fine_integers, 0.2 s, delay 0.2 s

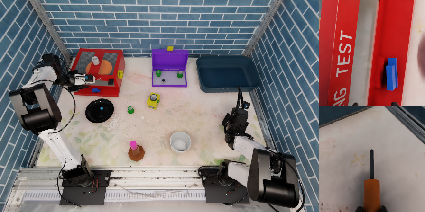R 282 -406 49, 69 -43 -59, -51 -86 2, 15. L 456 368 101, 42 -42 -80, -90 -6 -44, 31. Camera -118 -8 833, 51 -1 -86, -1 -100 1
28157,-40567,4936,24997,-6779,12649,1535,45573,36817,10098,-20603,21459,-9824,3075

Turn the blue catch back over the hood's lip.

28713,-35830,5913,27101,-1926,14293,0,44336,36859,8888,-21870,21586,-9279,3026
